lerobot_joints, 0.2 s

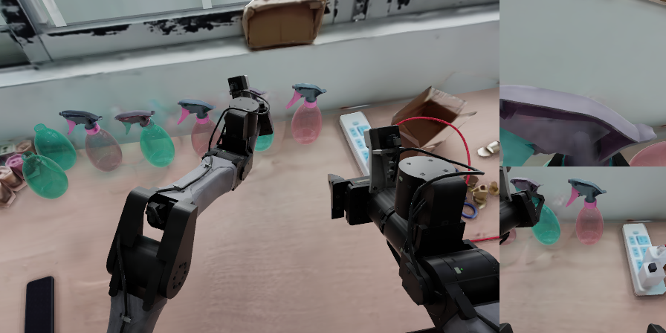R joints 0 47 42 -20 1 0, 311 -228 243, 90 0 -44, -1 -100 0, 91. L joints -30 144 113 18 -11 -21, 626 -104 137, 91 -33 -24, -26 -92 29, 32. Camera 5 -9 713, 61 -7 -79, -16 -99 -4
{"right_j1.pos": -0.3, "right_j2.pos": 47.1, "right_j3.pos": 41.8, "right_j4.pos": -20.0, "right_j5.pos": 0.5, "right_j6.pos": -0.3, "right_grip.pos": 99, "left_j1.pos": -30.2, "left_j2.pos": 144.5, "left_j3.pos": 113.2, "left_j4.pos": 17.6, "left_j5.pos": -10.7, "left_j6.pos": -20.6, "left_grip.pos": 35}

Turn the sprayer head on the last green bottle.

{"right_j1.pos": -0.3, "right_j2.pos": 47.1, "right_j3.pos": 41.8, "right_j4.pos": -20.0, "right_j5.pos": 0.5, "right_j6.pos": -0.3, "right_grip.pos": 100, "left_j1.pos": -31.1, "left_j2.pos": 144.9, "left_j3.pos": 112.7, "left_j4.pos": 19.2, "left_j5.pos": -14.0, "left_j6.pos": -19.3, "left_grip.pos": 30}
